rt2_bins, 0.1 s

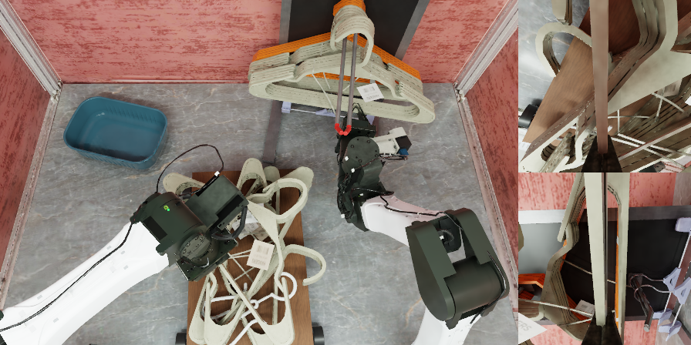R 528 -212 189, 99 -16 -4, -4 3 -100, 4. L 207 83 169, 8 -14 -99, 59 -79 16, 5. Camera 10 7 913, 45 -1 -89, -1 -100 1

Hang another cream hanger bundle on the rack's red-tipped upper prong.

0 133 128 127 129 128 128 255 128 128 135 128 127 128 255
